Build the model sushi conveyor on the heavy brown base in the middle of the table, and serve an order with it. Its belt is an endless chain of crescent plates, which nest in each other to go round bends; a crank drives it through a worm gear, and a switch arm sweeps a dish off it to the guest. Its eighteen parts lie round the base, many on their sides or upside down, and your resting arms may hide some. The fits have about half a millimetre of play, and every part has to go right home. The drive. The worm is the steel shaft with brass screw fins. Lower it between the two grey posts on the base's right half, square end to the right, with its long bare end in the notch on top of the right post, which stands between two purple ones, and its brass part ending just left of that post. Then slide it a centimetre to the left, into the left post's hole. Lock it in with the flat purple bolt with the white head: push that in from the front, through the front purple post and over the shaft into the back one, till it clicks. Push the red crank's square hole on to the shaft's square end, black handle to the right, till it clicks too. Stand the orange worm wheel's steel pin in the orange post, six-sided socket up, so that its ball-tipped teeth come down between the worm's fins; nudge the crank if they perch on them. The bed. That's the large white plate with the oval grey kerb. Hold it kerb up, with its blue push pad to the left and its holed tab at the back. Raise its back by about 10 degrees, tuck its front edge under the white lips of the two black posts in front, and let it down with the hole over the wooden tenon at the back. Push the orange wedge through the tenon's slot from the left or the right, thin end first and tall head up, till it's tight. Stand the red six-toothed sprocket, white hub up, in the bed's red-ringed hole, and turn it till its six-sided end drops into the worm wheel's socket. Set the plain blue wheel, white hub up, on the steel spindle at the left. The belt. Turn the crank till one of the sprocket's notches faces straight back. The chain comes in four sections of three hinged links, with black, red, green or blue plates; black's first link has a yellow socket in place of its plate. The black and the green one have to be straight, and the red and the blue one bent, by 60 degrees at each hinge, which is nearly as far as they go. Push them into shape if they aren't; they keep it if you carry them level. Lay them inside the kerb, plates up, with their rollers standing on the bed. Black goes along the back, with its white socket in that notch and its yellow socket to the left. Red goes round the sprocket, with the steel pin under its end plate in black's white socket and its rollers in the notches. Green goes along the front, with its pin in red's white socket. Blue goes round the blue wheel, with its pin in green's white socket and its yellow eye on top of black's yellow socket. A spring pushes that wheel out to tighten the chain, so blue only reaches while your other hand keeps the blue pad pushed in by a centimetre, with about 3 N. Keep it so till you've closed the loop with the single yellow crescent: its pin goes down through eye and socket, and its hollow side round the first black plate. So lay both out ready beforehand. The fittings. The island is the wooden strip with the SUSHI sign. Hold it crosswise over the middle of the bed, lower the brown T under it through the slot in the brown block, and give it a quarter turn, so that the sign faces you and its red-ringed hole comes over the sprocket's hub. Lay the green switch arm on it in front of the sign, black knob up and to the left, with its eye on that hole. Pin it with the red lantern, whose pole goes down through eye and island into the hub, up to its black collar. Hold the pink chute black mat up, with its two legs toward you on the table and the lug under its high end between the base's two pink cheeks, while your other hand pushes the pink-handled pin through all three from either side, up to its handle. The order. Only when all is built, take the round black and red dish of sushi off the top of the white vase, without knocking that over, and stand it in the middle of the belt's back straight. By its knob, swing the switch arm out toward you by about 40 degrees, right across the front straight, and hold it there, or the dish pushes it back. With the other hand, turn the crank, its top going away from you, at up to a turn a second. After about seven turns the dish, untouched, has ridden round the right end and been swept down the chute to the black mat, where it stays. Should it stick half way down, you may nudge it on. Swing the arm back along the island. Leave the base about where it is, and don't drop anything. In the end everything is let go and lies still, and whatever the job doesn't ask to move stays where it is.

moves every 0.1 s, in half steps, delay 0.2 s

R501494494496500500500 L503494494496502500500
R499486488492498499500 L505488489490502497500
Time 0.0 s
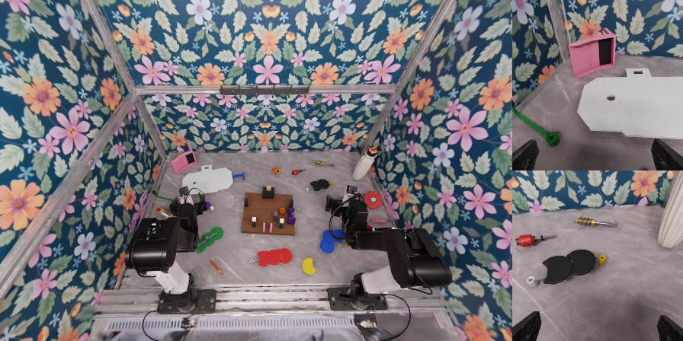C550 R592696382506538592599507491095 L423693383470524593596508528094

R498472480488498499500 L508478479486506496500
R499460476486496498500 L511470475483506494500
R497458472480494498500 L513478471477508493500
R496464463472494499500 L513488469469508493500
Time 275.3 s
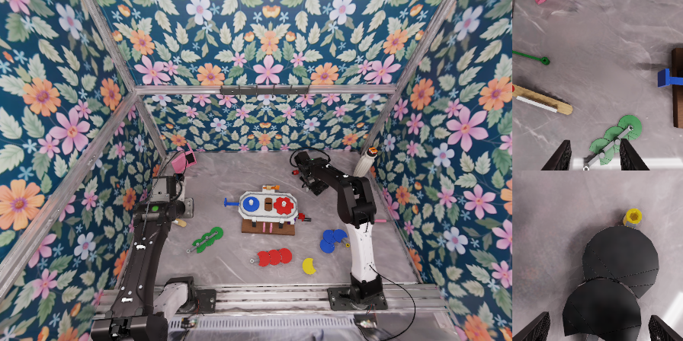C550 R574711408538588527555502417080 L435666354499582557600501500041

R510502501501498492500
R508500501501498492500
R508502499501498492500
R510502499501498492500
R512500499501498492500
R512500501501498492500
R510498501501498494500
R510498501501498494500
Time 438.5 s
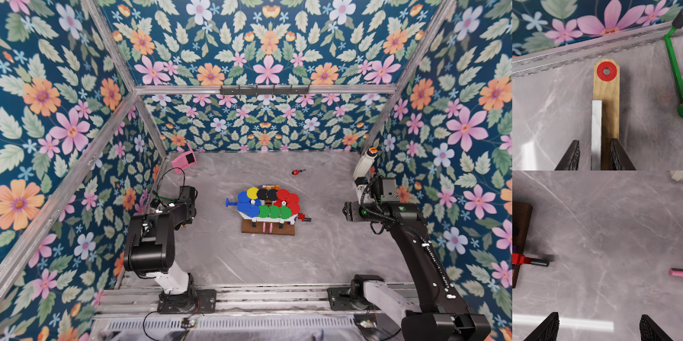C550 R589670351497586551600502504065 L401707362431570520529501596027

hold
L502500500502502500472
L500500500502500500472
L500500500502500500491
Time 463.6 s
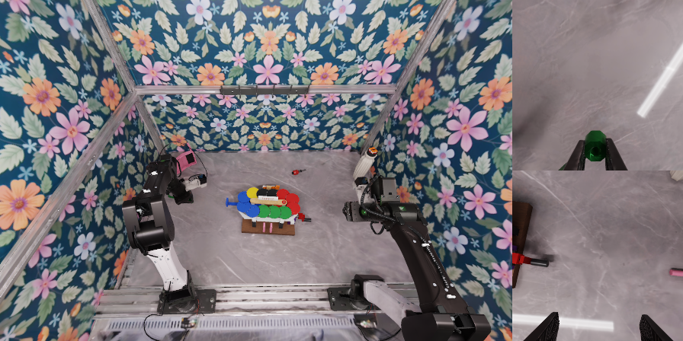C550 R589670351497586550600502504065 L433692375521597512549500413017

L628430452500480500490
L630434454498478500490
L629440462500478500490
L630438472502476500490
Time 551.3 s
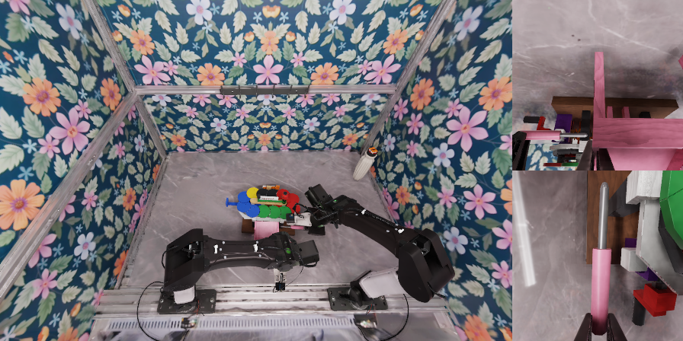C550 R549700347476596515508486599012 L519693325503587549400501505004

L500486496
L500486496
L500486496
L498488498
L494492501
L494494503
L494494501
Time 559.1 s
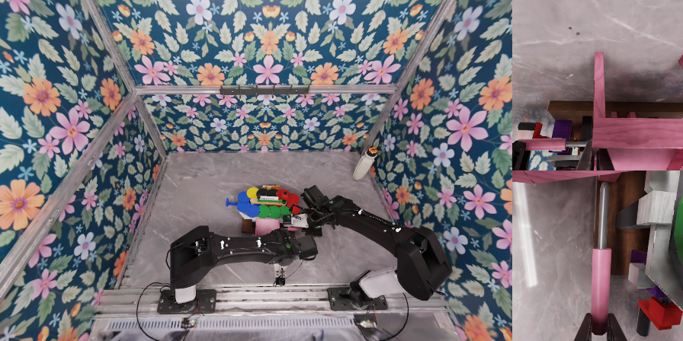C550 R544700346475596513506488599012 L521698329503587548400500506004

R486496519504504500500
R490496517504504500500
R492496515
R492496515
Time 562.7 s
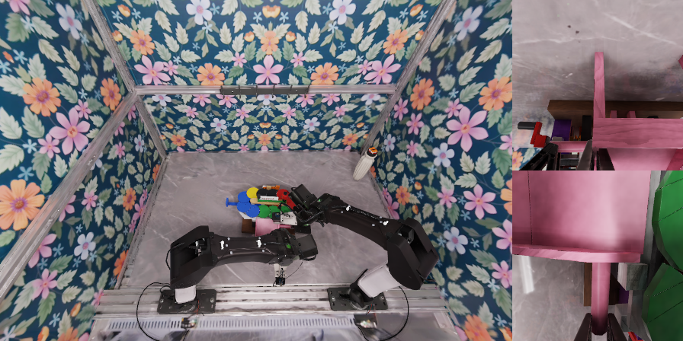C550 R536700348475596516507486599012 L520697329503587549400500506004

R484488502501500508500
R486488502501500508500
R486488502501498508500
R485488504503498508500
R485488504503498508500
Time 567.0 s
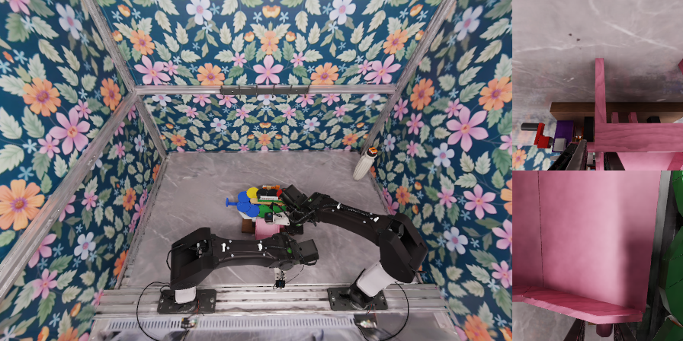C550 R529699347475596514507488599023 L521698328503586551400499508014

R507500507 L499496510
R509500507 L499496512
R509502507 L499496510
R509502507 L499496510
R509502507 L499496512
R509502507502504496500 L499496512
R509502507502504496500 L499496512
R509502507502504496500 L499496510
R509502507502502496500 L499496510
R509502507502502496500 L499496510
R509502507 L499496510
R509502507 L499496510
R509502507 L499496508
R510502505 L501496506
R508500505 L501496506
R506500503 L501496506
R506502503 L501496506
R506502503 L501496506
R506500503 L502496504
R506500503 L502498504
R506502503
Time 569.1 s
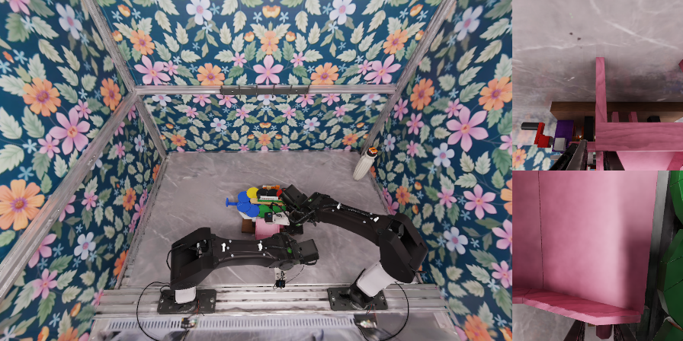C550 R529699348475596514507488599023 L521698328504586551400500507014

R506500503
R506502503
R506502503
R510490503 L498490496
R510478501 L499478492
R512464499 L498468486
R514452498 L496460481
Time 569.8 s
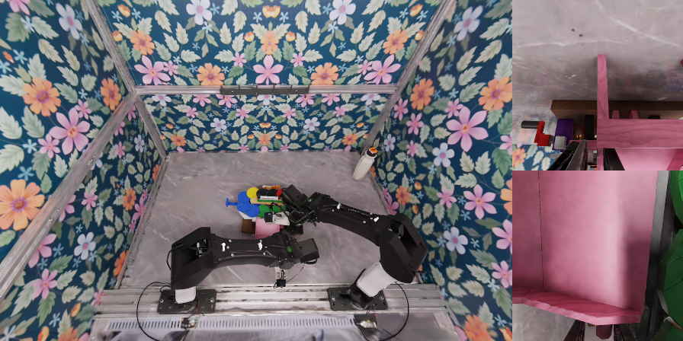C550 R529699348475596514507488599023 L521697329503586551400500507014

R519438494 L492452477
R521428490 L491442471
R523430488 L491440471
R524440482 L489442475
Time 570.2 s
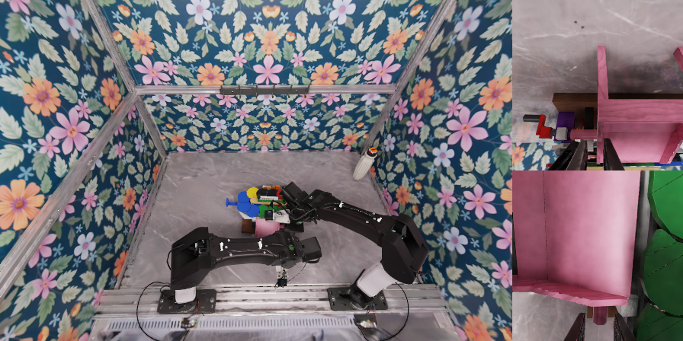C550 R529693349475596515508486599023 L522692327502586551400498506014

R535460490500508496500 L471454485501492494500
R546472499500514498500 L456464493499484490500
R565476513506528501500 L432470501496472483500
R576476522510536503500 L413478507494464479500
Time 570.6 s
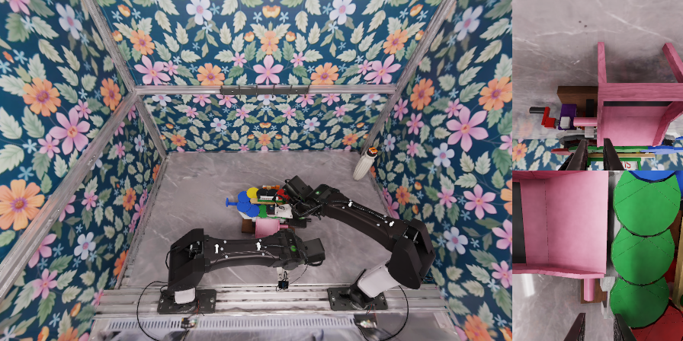C550 R531686350474595519511483598023 L521686325502586551400500504014

R591476534513548507500 L388480514491446473500
R598472547517556512500 L377480519490432465500
R608468562523566515500 L371478516490420459500
R611462570526572517500 L370480510489414455500
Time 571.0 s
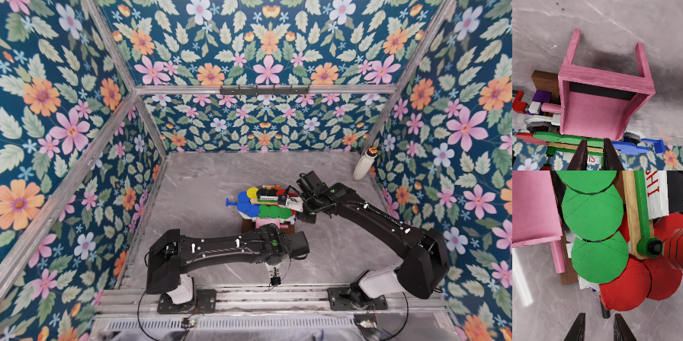C550 R544681358476591532534477591023 L505683328501588548403512481014

R615460575528576519540 L377482503489410453500
R616458579530578519540 L383484499489408451500
R616458579532578520521 L394486494491408451500
R616458579534578520500 L402488493491408451500
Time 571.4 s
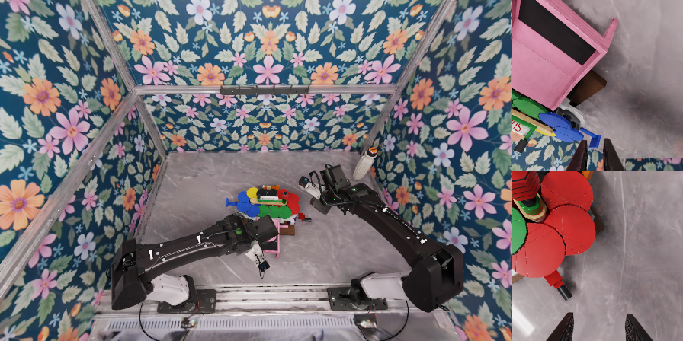C550 R562675371485583553568469567062 L485679331500589545426531440014

R618456581534578522500 L410490492493408451500
R620454583536580522500 L418490493493408451500
R619456585536580522500 L426492496495408451500
R619450591538582522500 L434492499495408449500
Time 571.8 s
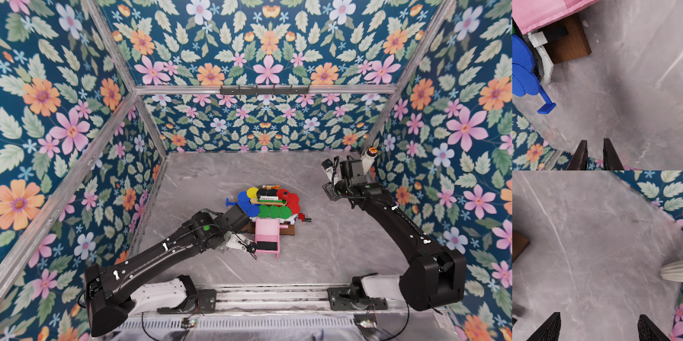C550 R582669384503572569591469528062 L469675332500590544472542414014

R619438593540582522500 L439492503497410449500
R621432592542582521500 L445490506500410448500
R614438581540578520500 L452490515504412448500
R609446572536574518500 L455488521506412446500
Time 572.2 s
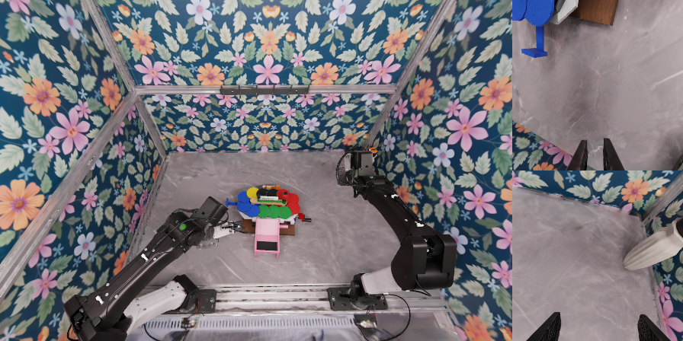C550 R600664399526563573596477485062 L457672334500590544526542413014

R600454559532568518500 L458488532508412445500
R593456552531564515500 L459484542512412445500
R582464541525556513500 L462478554518416446500
R573472536521550510500 L463474562522418446500
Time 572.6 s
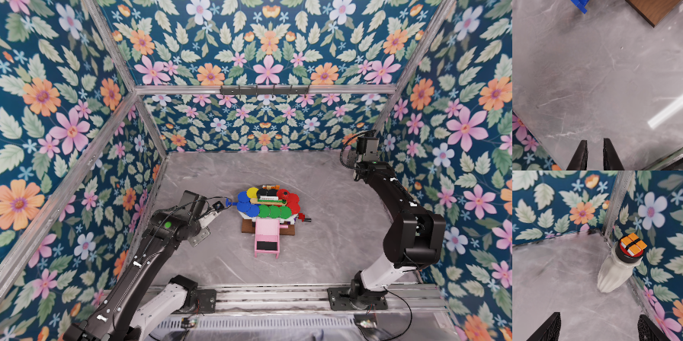C550 R616658411546554571587491451062 L447671337499590544572531438014

R559492527513536507500 L464472569524426450500
R548510517505526507500 L466468573525434454500
R535522510500516504500 L472466571526446463500
R525520509498510502500 L479466568528456469500
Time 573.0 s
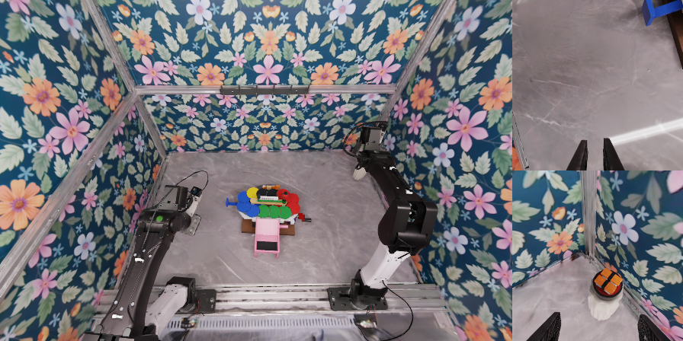C550 R625654418556549566576501435062 L439671344498588547596515477014

R516510504498506500500 L486468557525468477500
R510502501 L489468549522476482500
R508496499 L494470538519486490500
R508494499 L499472530519492494500
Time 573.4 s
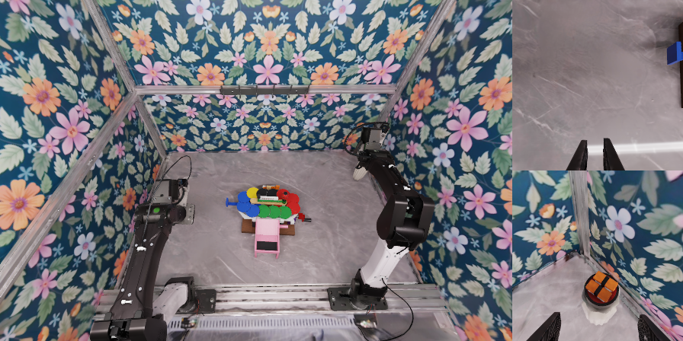C550 R627658419557551564574501433062 L435670350498586551600503497014

R508494499 L502476522516496498500
R508494499 L502478520516498498500
R508494499 L500478518514500500500
R506494499 L502478518514500500500
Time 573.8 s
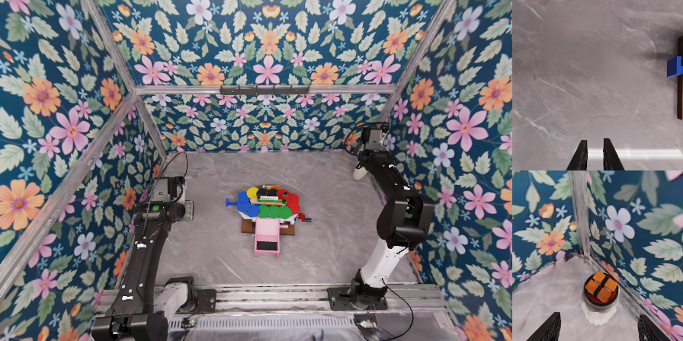C550 R627658419557551564574501433062 L435669352499585552600501501014

R506496499 L500480516514500500500
R504500498 L500478518514500500500
L500480518514500500500
L500480518514500500500
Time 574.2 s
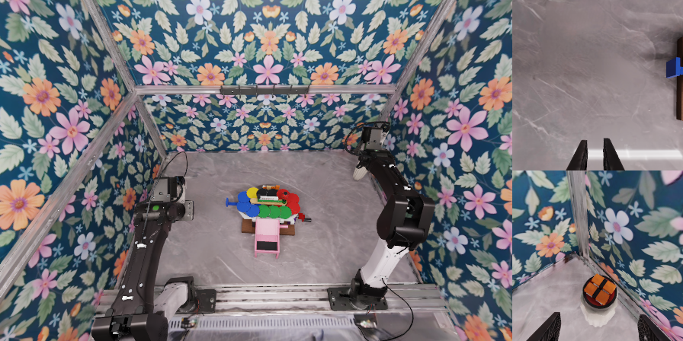C550 R628657419558550564574501433062 L435669352499585552600501501014

L500480518514500500500
L500480516514500502500
L500480516514500502500
L500480516514500502500
L500480516514500502500
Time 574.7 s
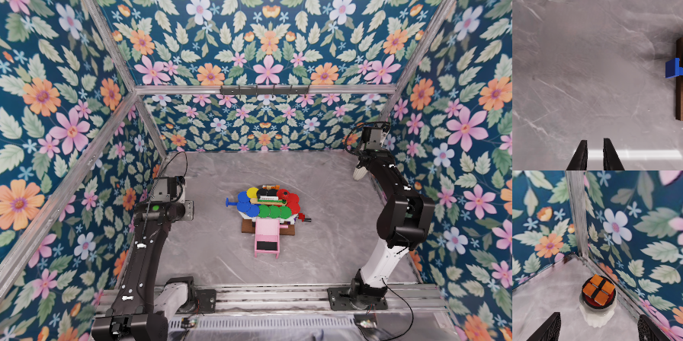C550 R628657419559550564573501432062 L435669352499585553600501501014

L500480516514500502500
L500482514512500501500
L499486508508500501500
L500490504
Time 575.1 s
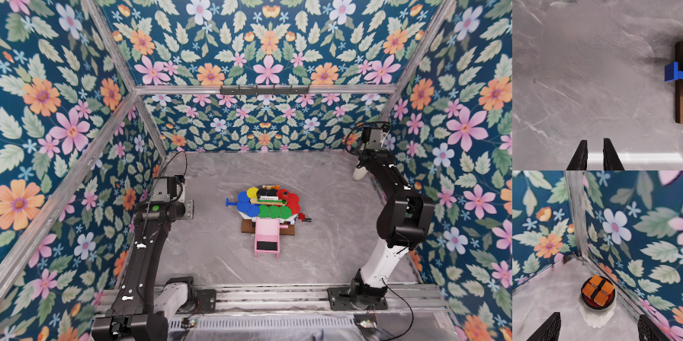C550 R628657419559550564573501432062 L435667354499583555600501501014

L500494502
L500494502
R505516507 L500494502
R511530513502502498500 L500494502
R516544520 L500494502
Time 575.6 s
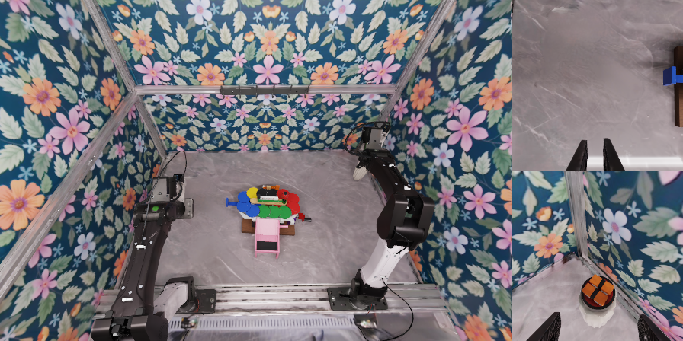C550 R628657419559550563573501432062 L435667354499583556600501501014

R519552524 L500494502
R520552522502500496500 L500494502
R520546522 L500494502
R516532522 L500496502
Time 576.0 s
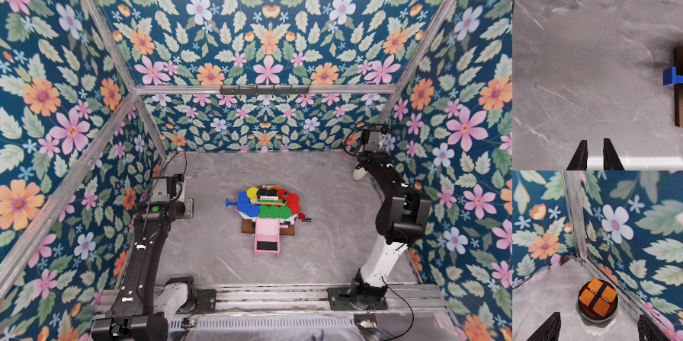C550 R632663422560550563572501430062 L435667354499583556600501501014

R514522522
R506512515
R501502512
R497494510504496498500
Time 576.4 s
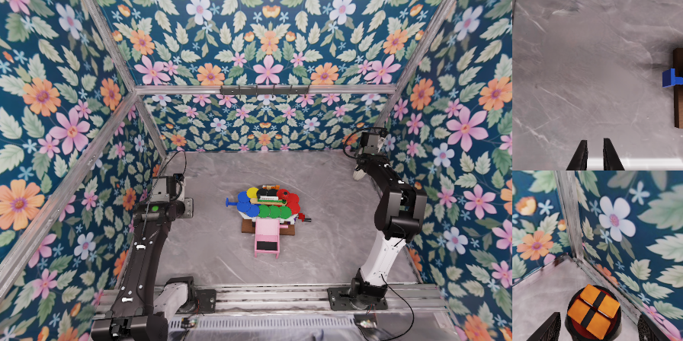C550 R635669425561550561571500429062 L435666354499582557600501501014

R495492510504494498500
R495492510504496498500
R495494510504496498500
R495494508
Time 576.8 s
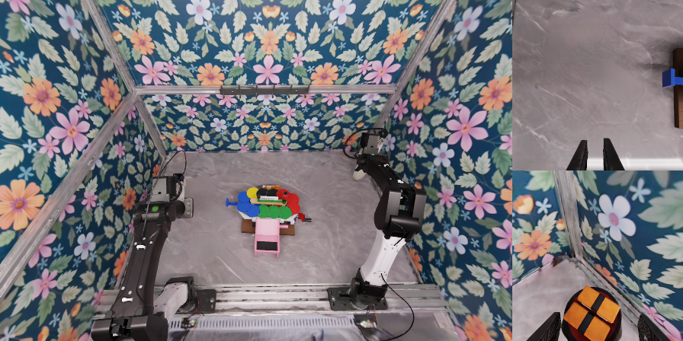C550 R635669425561549562571500429062 L435666354499582557600501501014

R495494508
R495494508
R495496508
R495496508
R495496508
R495496508
R495496508
R495496506
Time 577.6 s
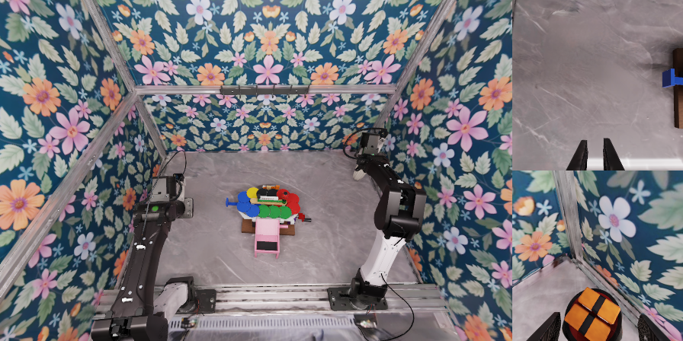C550 R635668425561549562571501429062 L435666354499582557600501501014

R495498506
R495498506
R495498506
R495498506
R495498506
R495498506
R496500504
R498500504
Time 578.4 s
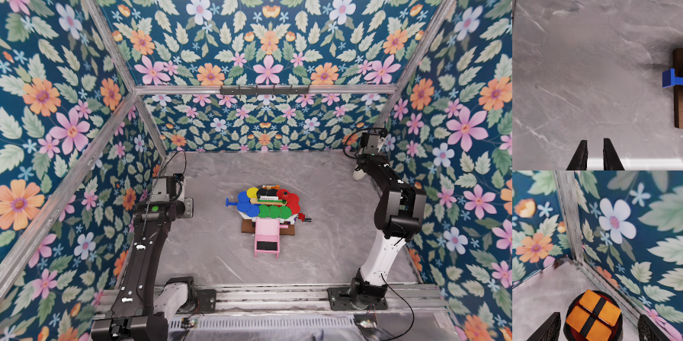C550 R635668425562548562571501430062 L435666354499582557600501501014

hold
hold
R496504502
R498504500
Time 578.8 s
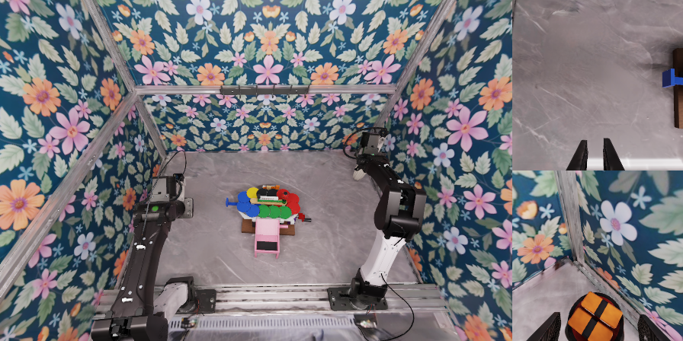C550 R635667426561547563572501430062 L435666354499582557600501501014

R498504500
hold
R498504500498498502495
R498504500498498500495
R498504500498498500492
R498504500498498500492
R498504498498500502492
R498504498500500502492
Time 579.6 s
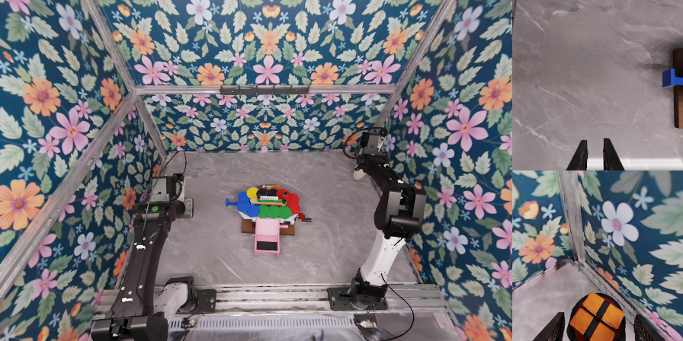C550 R635667426561548564572501431052 L435666354499582557600501501014

R498504498500500502492
R498504498500500502492
R498504498498500502492
R498504498500500502492
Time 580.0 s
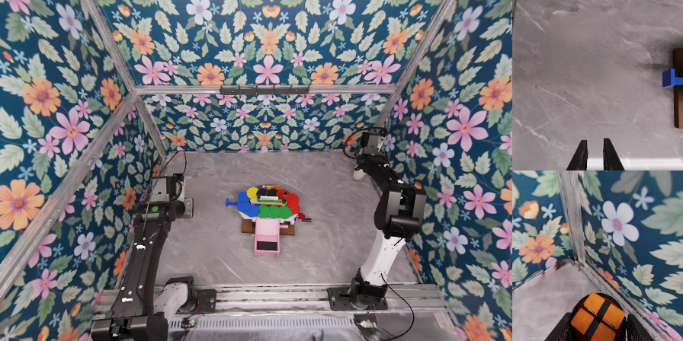C550 R635667426561548564572501431042 L435666354499582557600501501014

R498504498498500500495
R498504498498500500495
R498504498498500502506
R500504498
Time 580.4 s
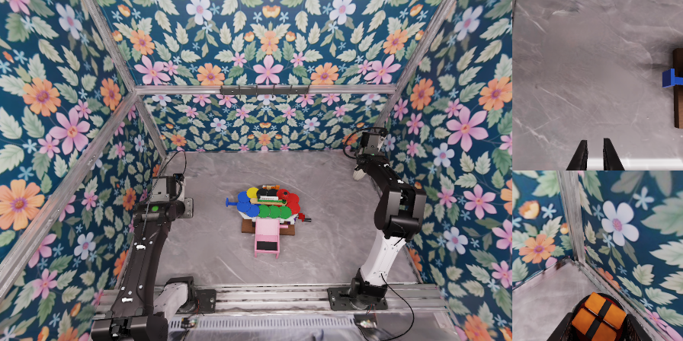C550 R635667426561548564572501431041 L435666354499582557600501501014

R500504498
R500504498
R498504498
hold
R498504498
hold
hold
R498504498
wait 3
R500490498
R500476498
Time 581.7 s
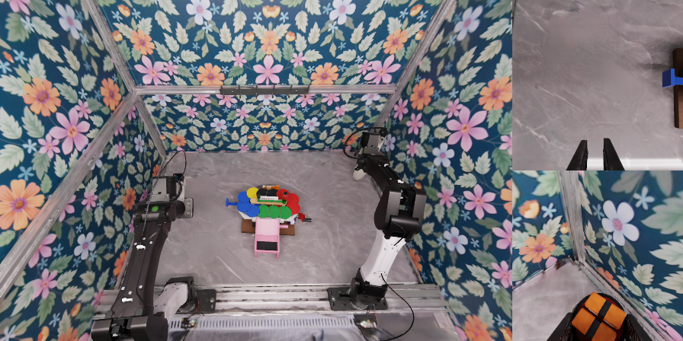C550 R635667426561548563572500431041 L435666354499582557600501501014

R500460500
R500448500
R500450498
R500458496
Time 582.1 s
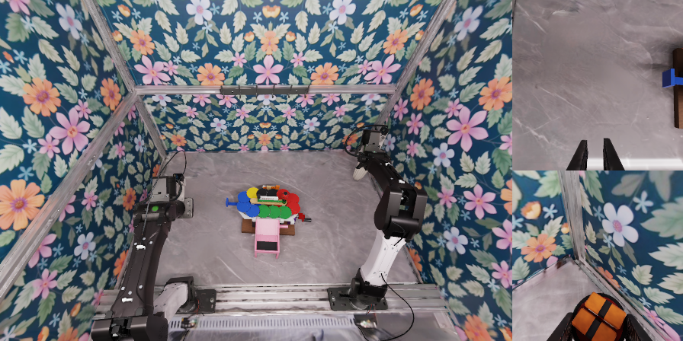C550 R634663426560549563572500431041 L435666354499582557600501501014

R487468491502492498500
R473470489502482498500
R448466480502466498500
R429448472506454497500
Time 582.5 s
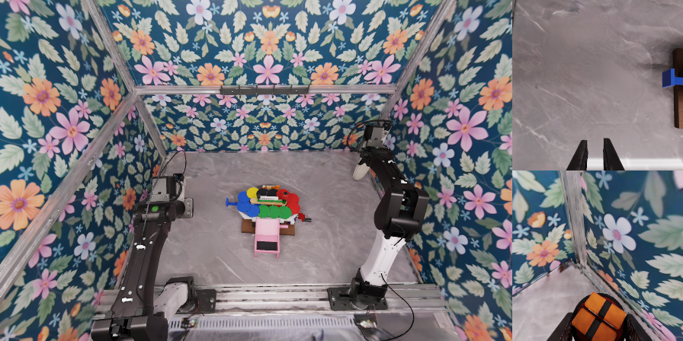C550 R633661426558551564574500433041 L435666354499582557600501501014

R401428467511438495500
R379416469517426496500
R360422471517414496500
R351434468515406496500
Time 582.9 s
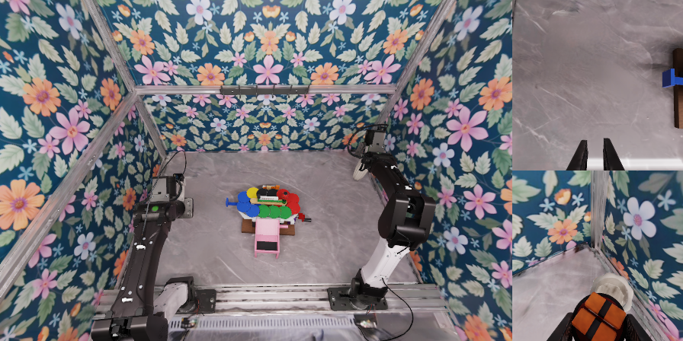C550 R622660420540554574588500453041 L435666354499582557600501501014

R345450465512402497500
R339460460510398497500
R332468456510394497500
R327476447510392497500
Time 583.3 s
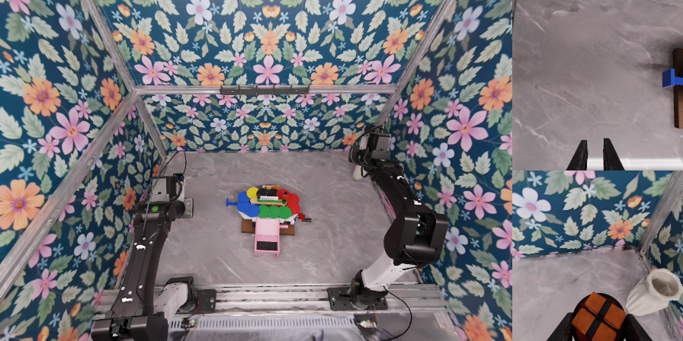C550 R602654415504553585600502494041 L435666354499582557600501501014

R324488439508390497500
R322496430508388499500
R325502427508388499500
R327508425508388501500
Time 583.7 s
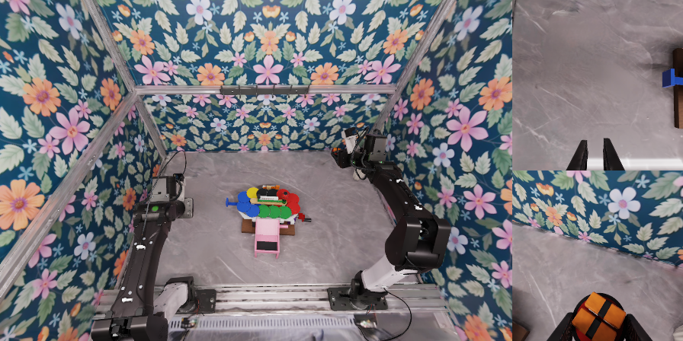C550 R578654409461552576590503544041 L435666354499582557600501501014

R331518429508388501500
R337528428506390503500
R345536425506394505500
R352538421506396505500
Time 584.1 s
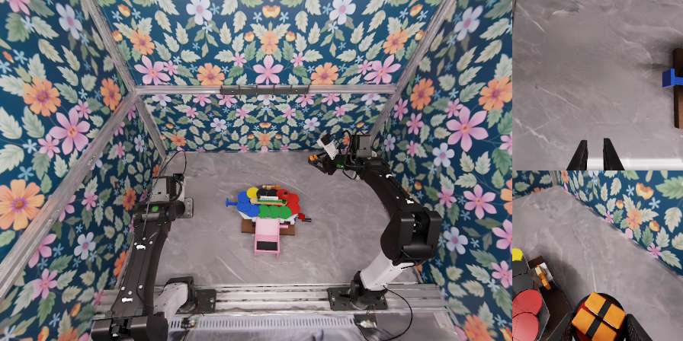C550 R552657401428552546555502583041 L435666354499582557600501501014

R366538423503404506500
R379538425503410506500
R400536425499422506500
R415534426497430506500
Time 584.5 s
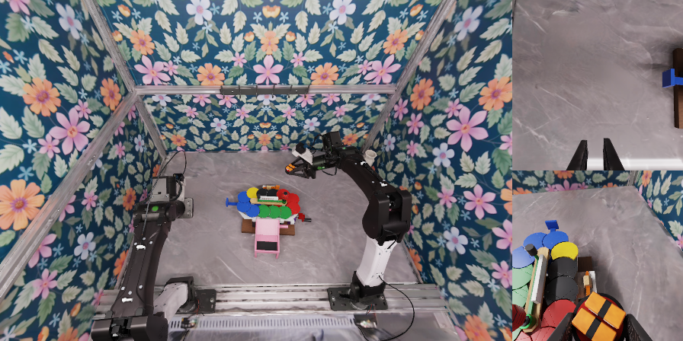C550 R530665394415552508510501600041 L435666354499582557600501501014

R435532433495442508500
R448532440495452508500
R469536448493466507500
R480536460491478505500
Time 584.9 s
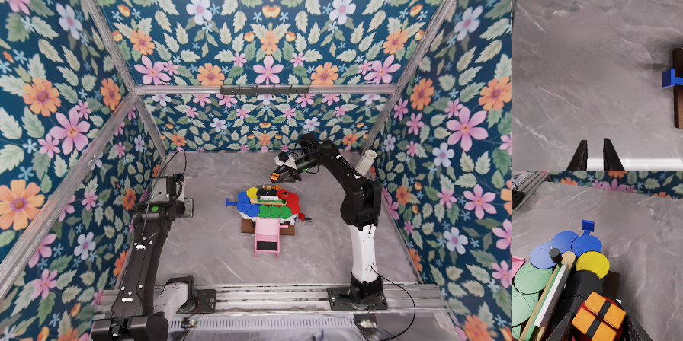C550 R517672389416552483479499598041 L435666354499582557600501501014

R489528469493486505500
R492524477493492507500
R494518477491494507500
R494512479491494507500
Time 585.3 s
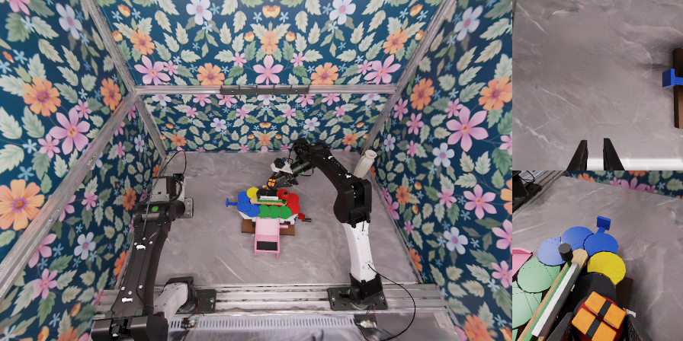C550 R516677386418552477472499596041 L435666354499582557600501501014

R492500483495496508500
R492500483493496507500
R492500483493496505500
R494498481493496505500
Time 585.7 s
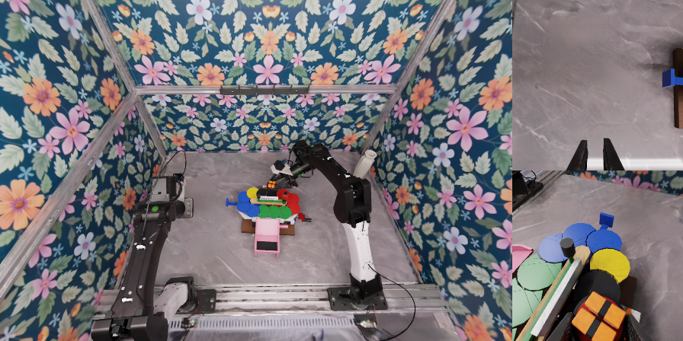C550 R516679386418552476472499596041 L435666354499582557600501501014

R494498483493496505500
R494498483493496505500
R494498481491496505500
R494498481493496505500
R494498483493496505500
R494498483493496505500
R494498481493496505500
R494498481491496505500
R494498481493496505500
R494498481493496505500
R494498483493496505500
R494498481493496505500
R494498481493496505500
R494498483493496505500
R494498483493496505500
R494498481493496505500
R494498481493496505500
R494498483493496505500
R494498483493496505500
R494498481493496505500
R494498481493496505500
R494498481493496505500
R494498481493496505500
R494498483493496505500
R494496483493496505500
R494496485494498503500
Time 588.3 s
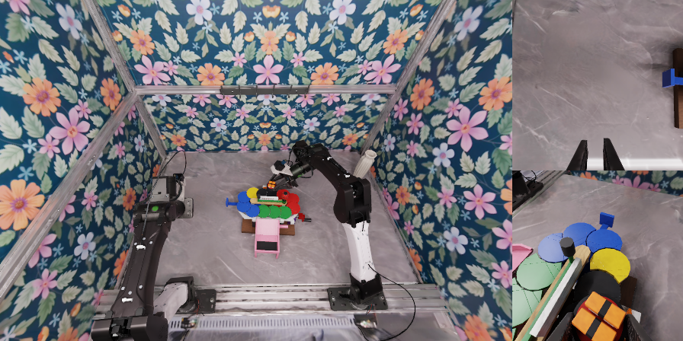C550 R516679385418551475471499596041 L435666354499582557600501501014

R495496487494498503500
R497498488494498503500
R497496490
R497498490
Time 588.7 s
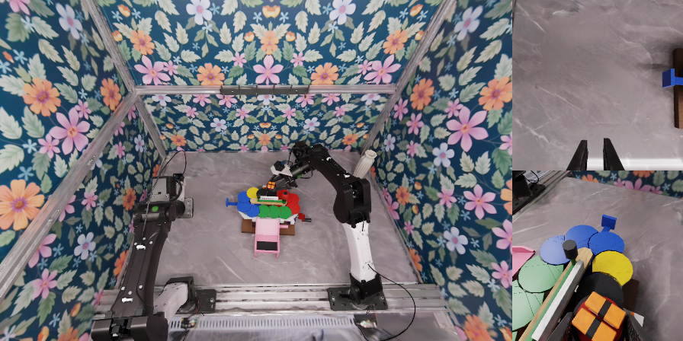C550 R515679385417550475470499596041 L435666354499582557600501501014

R499498490
R499498490
R499498490
R499500492
R499498492
R499500492
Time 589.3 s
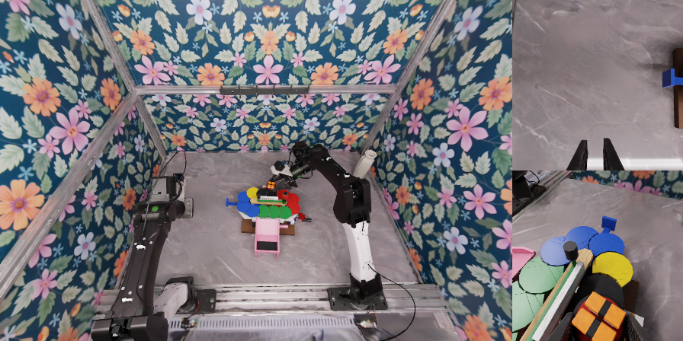C550 R515678384417550474470500595041 L435666354499582557600501501014

R499500494
R499500494
R499500494
R499500494
R499500494
R499500494
R498502496
R498502496
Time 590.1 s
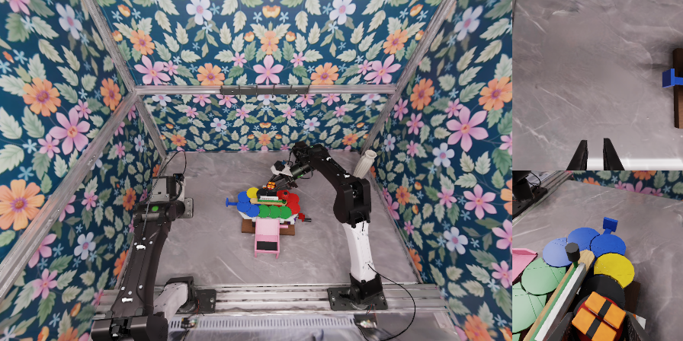C550 R515678384417549474470500595041 L435666354499582557600501501014

R498502496
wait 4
R500512500
R500524500
R500532502
